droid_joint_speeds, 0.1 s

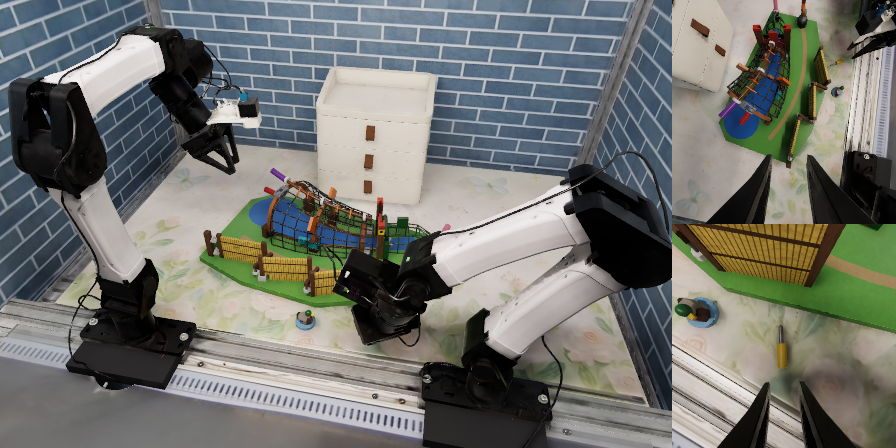R joints 85 63 24 -33 21 49, 80 -115 40, 39 24 -89, 53 -85 0, 29. L joints -7 83 86 -84 29 72, 251 196 249, 7 -49 -87, -99 -16 1, 37. Camera -467 -153 704, 77 15 -62, 20 -98 0

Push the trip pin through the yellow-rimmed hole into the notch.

[-0.01, 0.01, 0.01, -0.01, 0.00, 0.03, 0.68, 0.00, 0.00, 0.00, 0.00, 0.00, 0.00, 0.60]
